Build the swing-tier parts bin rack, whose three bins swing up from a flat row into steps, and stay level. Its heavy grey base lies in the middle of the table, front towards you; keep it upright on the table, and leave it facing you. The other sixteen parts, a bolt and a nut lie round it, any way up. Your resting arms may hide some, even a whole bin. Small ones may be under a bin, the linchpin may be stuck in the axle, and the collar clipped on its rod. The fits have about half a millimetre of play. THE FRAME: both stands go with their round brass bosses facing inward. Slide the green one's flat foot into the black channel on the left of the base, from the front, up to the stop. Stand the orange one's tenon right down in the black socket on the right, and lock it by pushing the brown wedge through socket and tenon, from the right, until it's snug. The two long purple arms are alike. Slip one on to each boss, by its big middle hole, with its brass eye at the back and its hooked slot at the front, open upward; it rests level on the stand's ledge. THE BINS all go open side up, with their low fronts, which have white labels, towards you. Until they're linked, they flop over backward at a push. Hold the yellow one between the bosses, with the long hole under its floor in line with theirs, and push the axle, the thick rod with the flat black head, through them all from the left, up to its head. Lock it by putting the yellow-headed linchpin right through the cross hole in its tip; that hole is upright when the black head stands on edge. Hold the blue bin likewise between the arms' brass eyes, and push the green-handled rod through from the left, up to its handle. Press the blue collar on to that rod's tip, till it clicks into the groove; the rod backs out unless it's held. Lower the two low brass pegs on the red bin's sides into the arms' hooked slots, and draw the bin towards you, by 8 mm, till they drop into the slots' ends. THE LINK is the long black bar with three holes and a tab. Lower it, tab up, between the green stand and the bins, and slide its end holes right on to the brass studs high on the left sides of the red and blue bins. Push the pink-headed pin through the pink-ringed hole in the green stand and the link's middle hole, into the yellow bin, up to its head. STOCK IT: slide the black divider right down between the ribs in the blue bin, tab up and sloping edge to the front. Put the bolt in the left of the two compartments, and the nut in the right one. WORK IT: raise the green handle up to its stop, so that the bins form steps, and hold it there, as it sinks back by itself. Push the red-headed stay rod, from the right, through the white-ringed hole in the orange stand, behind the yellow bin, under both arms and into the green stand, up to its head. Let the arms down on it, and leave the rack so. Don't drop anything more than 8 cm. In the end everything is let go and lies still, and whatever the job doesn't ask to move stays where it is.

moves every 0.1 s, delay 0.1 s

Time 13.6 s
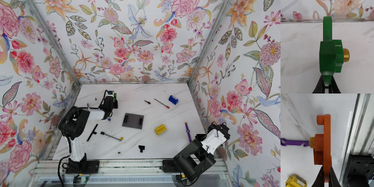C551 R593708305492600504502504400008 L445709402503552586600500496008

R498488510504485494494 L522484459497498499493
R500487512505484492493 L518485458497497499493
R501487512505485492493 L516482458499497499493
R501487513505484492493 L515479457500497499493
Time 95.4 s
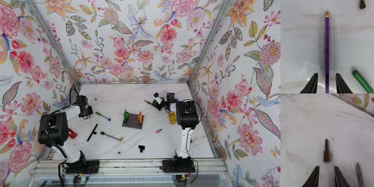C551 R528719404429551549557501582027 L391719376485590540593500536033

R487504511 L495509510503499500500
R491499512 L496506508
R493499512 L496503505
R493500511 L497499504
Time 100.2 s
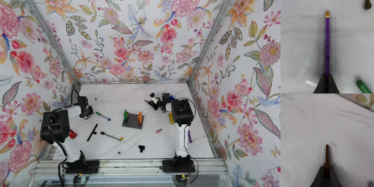C551 R521725408429551549557501582011 L390724379485590542593499537006

hold
R502484492500498499490 L503481499501501498495
R504468485499496499490 L506462497501502496495
R505468471499493498490 L514453493502505492495
R503471459500489498490 L520448489505507490495
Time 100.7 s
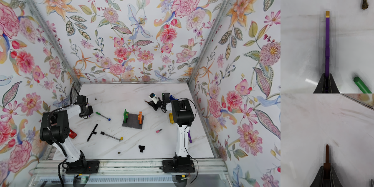C551 R521723406429552547555501583011 L391720378487590541593497536006

R504483457500489498490 L522459485504508489495
R505494453499488498490 L526468480502510487495
R505496451499487499490 L528472478501511486495
R504492455500488500490 L527473479502510487495
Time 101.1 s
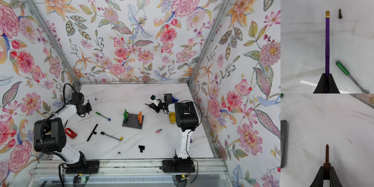C551 R521719394426555538546501589011 L397707376499589546594486530006

R503488455502488501490 L529469478504511487495
R502487454503487502490 L530468476504511486495
R501488455502488502490 L529472476504511487495
R501488454502488503490 L529473472503511486495
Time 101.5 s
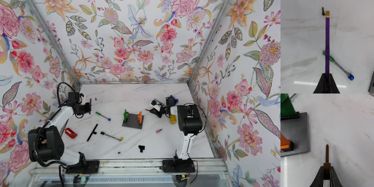C551 R522719381422556529536501593011 L404697371514586550594473520006

R501489454502489503490 L529476471503511487495
R500489455501490504490 L528478470502511487495
R500490468501492504490 L522486477502509490495
R497494475501494504490 L519489479501508491495
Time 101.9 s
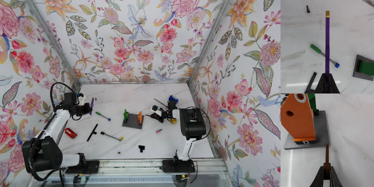C551 R523717370420555522527501596011 L410689365526582552592463512006

R495498478501495504490 L517492480501507492495
R494499478501495503490 L516491481501507493495
R494497482502496503490 L515490482502506494495
R494494488503496503490 L513492485502506495495
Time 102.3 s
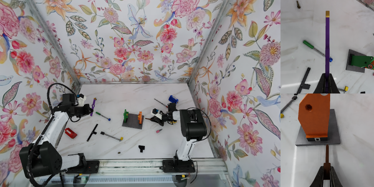C551 R522719363418554517523503597011 L415685361535579551590456507006

R494494489503497504490 L512493486502505495495
R493494489503497504490 L511495487502505495495
R493495488502497503490 L511495487502505495495
R493495488502497503490 L510494487502505496495
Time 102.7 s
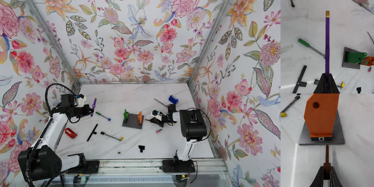C551 R521720360417553516521502598011 L417683359539577551588453503006

R494494491502497503490 L509495489502504496495
R496493492502498503490 L507497491501503497495
R496492494502498503490 L506499492501503498495
R497492494502498503490 L505500493501502498495
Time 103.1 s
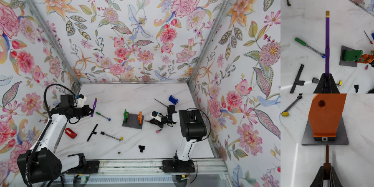C551 R521721359416553515519502598011 L419681357542575551587451501006

R497492495502498503490 L504500494501502498495
R497493495502499502490 L504500494501502498495
R497493495 L504500494501502498495
R497493495 L504500494
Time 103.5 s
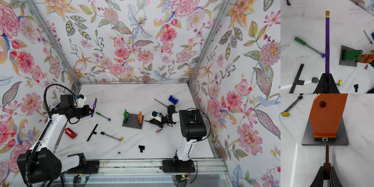C551 R521721359416552515519501598011 L419681357542575551587450501006

R497493495 L504500494
R497492495 L504499495
R498493495 L503499496
R498493494 L503500496
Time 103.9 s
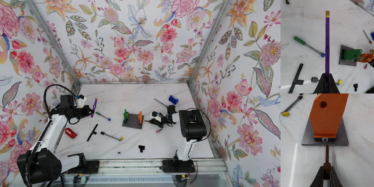C551 R520720359416552516519500598011 L419681357543575550586450501006

R498493494 L503500496
R498493494 L503500496
R498493494 L503499496
R498494494 L503499496
R498494494 L502499497
R498494496 L502500498
R498495497 L502500498
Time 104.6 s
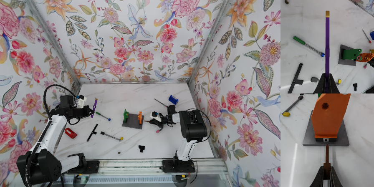C551 R520720358416552516519500598011 L419681356543575550586449501006

R498495497 L502500498
R498495497 L502500498
R498495497 L502500498
R498495497 L502500498
R498496497 L501500498
R498498497
R499500497
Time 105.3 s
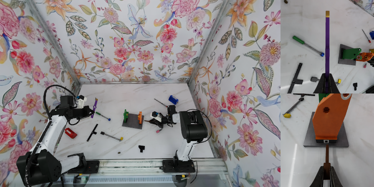C551 R520719358415551516518499598011 L420681356544574550586449500006

R499500498
hold
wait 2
R498503500
R496505500
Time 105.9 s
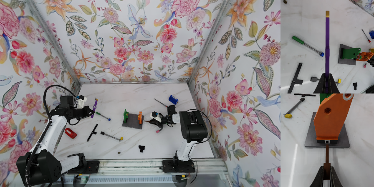C551 R520719358415551516518500598011 L420681356544574550586449500006

R496505501
R496507502
R496510502499500500490
R497511501
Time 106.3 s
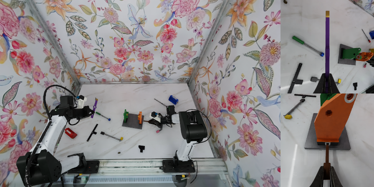C551 R518719358415550516517499598011 L420681356544574550586449500006

R496512501
R495511501
R497509501
R499509501
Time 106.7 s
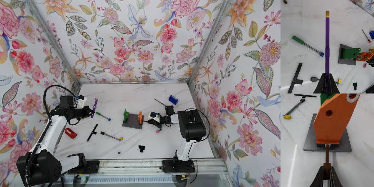C551 R516720358414550515517499599011 L420681356544574550586449500006

R501509501
R501509500
R501509500
R502509500
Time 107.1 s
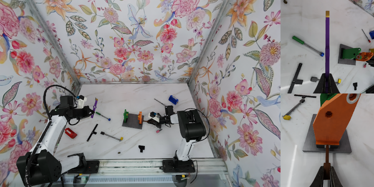C551 R516720358414549515517498599011 L420681356544574550586449500006

R501509500
R501509500
R502509500
R501509500
R501509500
R502509500
R502509500
R501509500
R501509500
R501509500
R502509500
R501509500
R501508500
R501506501
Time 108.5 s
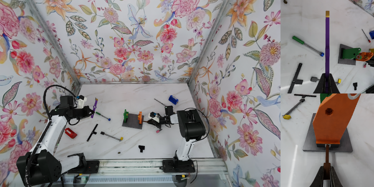C551 R516720358414549515517500599011 L420681356544574550586449500006

R501506500
R502506500
R502506500
R501506500
R501506500
R501506500
R502506500
R502506500
R501505500
R501504500
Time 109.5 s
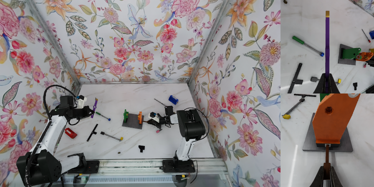C551 R516721358414550515517500599011 L420681356544574550586449500006

R501504500
R501504500
R501504500
R501504500
R502504500
R501504500
R501503501
R501502501
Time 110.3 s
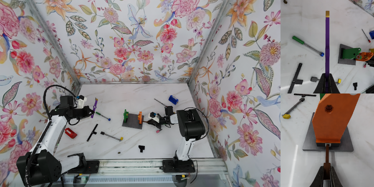C551 R516721358414550515517500599011 L420681356544574550586449500006

R501501501
R501501501
R501501501
R501501501
R501501501
R501501501
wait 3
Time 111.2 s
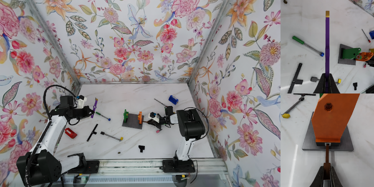C551 R516722358415550515517500598011 L420681356544574550586449500006

hold
hold
R499500501
R497501501
R497500501
R498500501
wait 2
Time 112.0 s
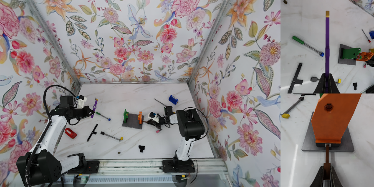C551 R516722358415551515517501598012 L420681356544574550586449500006

hold
R499501501
R498500501
R497500500
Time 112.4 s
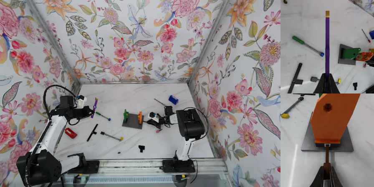C551 R516722359415551515518500598012 L420681356544574550586449500006

R496500500
R496500501
R495500501
R494500501
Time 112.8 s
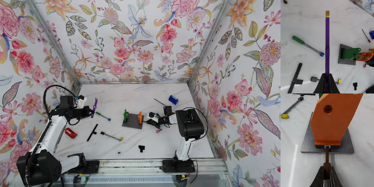C551 R514722359415551515517500598012 L420681356544574550586449500006

R494499501
R494499501
R494499501
R493499501
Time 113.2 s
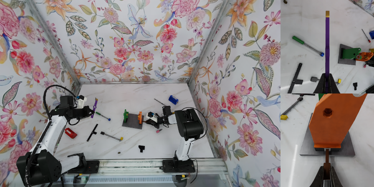C551 R513722359415551515518500598012 L420681356544574550586449500006

R493499501
R493499501
R493498501
R493498501
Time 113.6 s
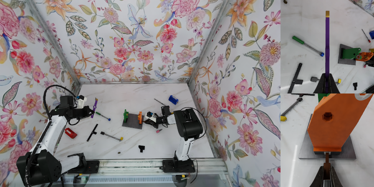C551 R511722359415551515518500598012 L420681356544574550586449500006

R493498501
R493498501
R493498501
R493497501
